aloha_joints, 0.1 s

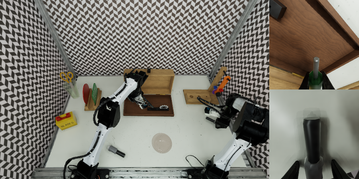R joints -30 110 69 -48 -1 -86, 297 -471 13, 1 0 -100, 83 -55 1, 56. L joints -30 145 139 -79 -8 112, 450 76 67, 12 9 -99, -62 79 0, 22. Camera -119 57 879, 63 1 -77, 0 -100 -2
[-0.517, 2.527, 2.425, -1.387, -0.146, 1.959, 0.23, -0.525, 1.914, 1.207, -0.834, -0.011, -1.500, 0.58]

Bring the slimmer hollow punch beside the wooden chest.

[-0.517, 2.527, 2.425, -1.387, -0.146, 1.959, 0.00, -0.526, 1.911, 1.203, -0.837, -0.011, -1.501, 0.16]
